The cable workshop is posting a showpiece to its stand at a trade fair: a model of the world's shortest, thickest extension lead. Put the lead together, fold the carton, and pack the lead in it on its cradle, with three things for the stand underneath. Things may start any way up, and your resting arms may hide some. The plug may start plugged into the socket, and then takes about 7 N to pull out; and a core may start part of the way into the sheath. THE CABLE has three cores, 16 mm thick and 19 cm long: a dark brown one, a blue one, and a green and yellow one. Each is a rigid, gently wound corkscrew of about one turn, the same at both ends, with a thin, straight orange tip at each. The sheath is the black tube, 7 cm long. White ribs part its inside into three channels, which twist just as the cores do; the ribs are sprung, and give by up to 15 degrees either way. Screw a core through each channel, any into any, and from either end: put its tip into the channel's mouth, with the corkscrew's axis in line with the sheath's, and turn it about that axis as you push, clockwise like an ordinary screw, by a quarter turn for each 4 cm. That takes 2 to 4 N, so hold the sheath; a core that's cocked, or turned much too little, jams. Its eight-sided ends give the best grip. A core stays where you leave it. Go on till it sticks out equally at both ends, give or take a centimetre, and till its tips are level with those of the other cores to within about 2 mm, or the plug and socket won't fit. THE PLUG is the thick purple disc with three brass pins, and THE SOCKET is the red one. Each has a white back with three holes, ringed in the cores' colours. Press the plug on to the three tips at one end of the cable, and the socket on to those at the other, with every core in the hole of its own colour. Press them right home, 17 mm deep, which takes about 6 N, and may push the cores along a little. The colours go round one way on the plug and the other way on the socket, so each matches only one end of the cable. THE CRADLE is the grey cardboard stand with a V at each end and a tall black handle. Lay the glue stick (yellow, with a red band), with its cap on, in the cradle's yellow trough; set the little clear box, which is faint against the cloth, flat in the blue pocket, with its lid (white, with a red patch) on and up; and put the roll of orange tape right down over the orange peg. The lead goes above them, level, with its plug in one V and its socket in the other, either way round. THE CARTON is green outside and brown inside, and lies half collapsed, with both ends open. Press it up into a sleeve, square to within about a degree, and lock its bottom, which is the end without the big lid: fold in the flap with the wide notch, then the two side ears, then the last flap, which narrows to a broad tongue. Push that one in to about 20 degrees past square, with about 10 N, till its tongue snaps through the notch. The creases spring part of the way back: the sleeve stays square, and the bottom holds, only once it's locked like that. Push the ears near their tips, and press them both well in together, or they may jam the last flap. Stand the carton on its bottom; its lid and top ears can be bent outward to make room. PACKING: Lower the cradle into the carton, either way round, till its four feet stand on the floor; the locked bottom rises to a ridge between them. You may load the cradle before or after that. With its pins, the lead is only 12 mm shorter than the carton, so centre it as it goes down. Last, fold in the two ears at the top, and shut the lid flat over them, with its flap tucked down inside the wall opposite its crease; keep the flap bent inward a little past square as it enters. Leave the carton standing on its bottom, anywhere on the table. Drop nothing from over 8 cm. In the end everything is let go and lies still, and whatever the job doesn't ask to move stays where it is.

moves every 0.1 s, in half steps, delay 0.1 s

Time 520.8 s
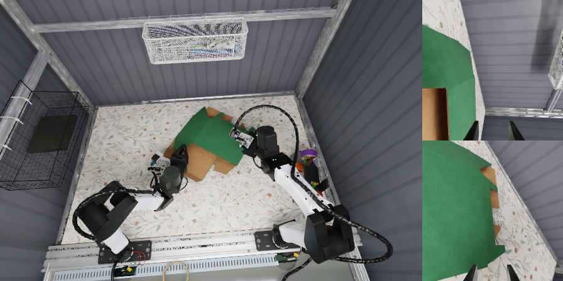C560 R534700373466554577550441563026 L472709366516509598509401508027

R507500482473468527500 L562516505511494487500
R505502480475470523500 L550514505511494489500
R507498478475470527500 L554522501509496488500
R507494476472466533500 L556522501509494488500
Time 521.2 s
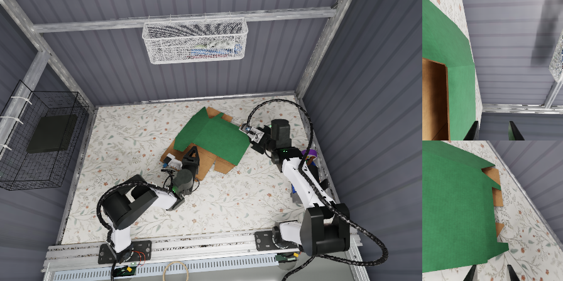C560 R538699374455557569552453572026 L481714366516505599505400504027

R505492478474470529500 L548516505509496488500
R511490477472470533500 L552522501507496490500
R508490468470466534500 L544524500506496492500
R500490468474470531500 L536518502504496494500
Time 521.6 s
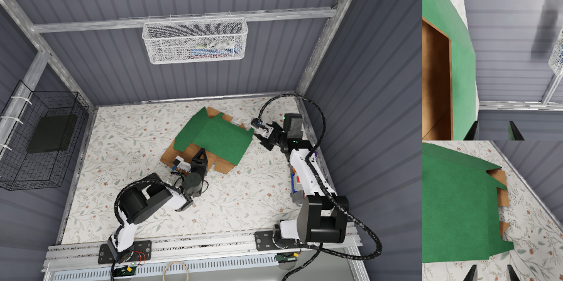C560 R544698376444557560551467580026 L490717367515500599501400500027

R506490468474472533500 L528518499
R500490462474470535500 L518514497502498498500
R502486468474472535500 L518512499
R504486466476476533500 L514516499
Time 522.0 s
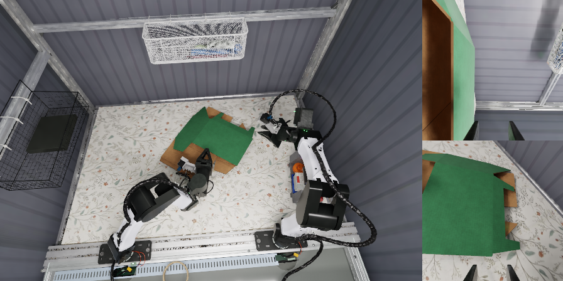C560 R550698377435556550549480585026 L493718367514498599498400498027

R494486462478478531500 L508514496
R490484461480478531500 L506510498
R490484465482482529500 L506508498
R490484467485484527500 L506510498
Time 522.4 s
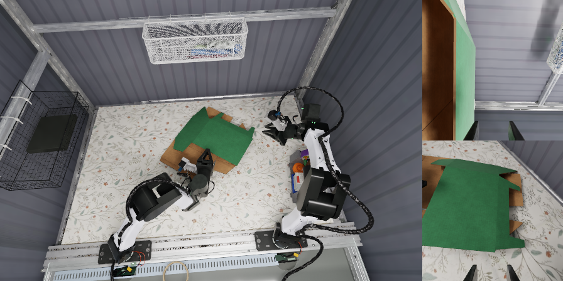C560 R553697377428555543545489589026 L493719367514498599498400498027

R488484467485486525500 L506510498
R486482469487488523500 L506510498
R483482471489490521500 L506510498
R482486467489492519500 L504514496498502504500
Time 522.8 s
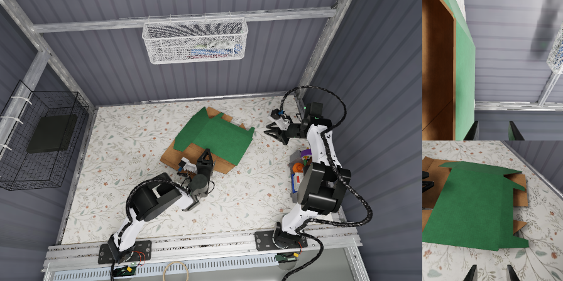C560 R554697376425554539542493590026 L493719367514498599498400498027

R482490467491494518500 L502516496496502506500
R481490471491494516500 L502516496496502506500
R481490471491494516500 L502516496498502506500
R481488471491494516500 L502516496496502506500
R481488471491494516500 L500516496496502506500
R481490471491494516500 L500516496498502506500
R481488471491494516500 L500516496496502506500
R481488471491494516500 L500516496496502506500
R481488471491494516500 L500516496496502506500
R481488471491494516500 L500516496496502506500
R481488471491494516500 L502516494496502506500
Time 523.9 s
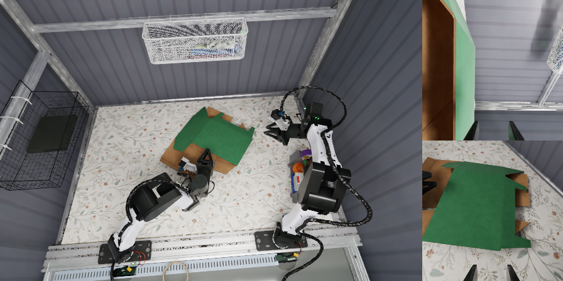C560 R553697376425554538542494591026 L493719367514498599498400498027

R483490473493494516500 L500516496496502506500
R487490477493496514500 L500514496498502506500
R491494483495498510500 L500514496
R493496486496498508500 L500514496
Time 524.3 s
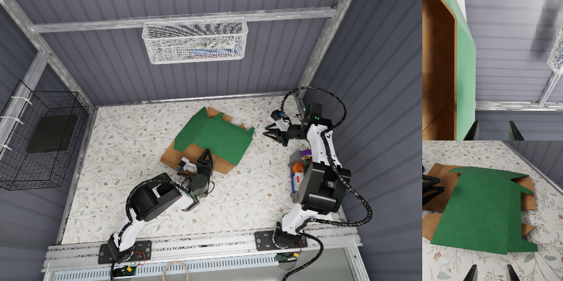C560 R552696374422551536540497591026 L493719367514498599499400498027

R495498488496500506500 L500514496
R497496488496500506500 L500514496
R497498488496500506500 L500514496
R497496488 L502512496
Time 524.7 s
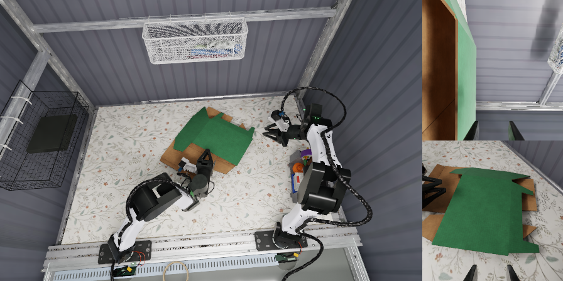C560 R552696374422551536540498592026 L493720367514499599500400499027

R497498488 L502508498
R497498488
R497498488
R497496490
